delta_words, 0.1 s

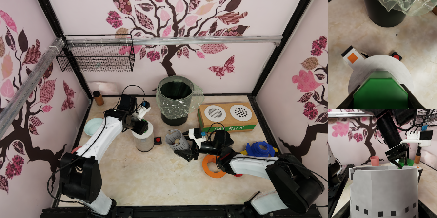R 55 682 379, -99 2 16, 16 1 99, 76. L -118 723 504, 30 86 42, 81 0 -58, 56. Camera 905, -1 76 65, 100 1 0

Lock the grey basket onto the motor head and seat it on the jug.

R right 0 tipaway 0 close 41 L right 1 up 32 near 1 tipaway 0 close 41
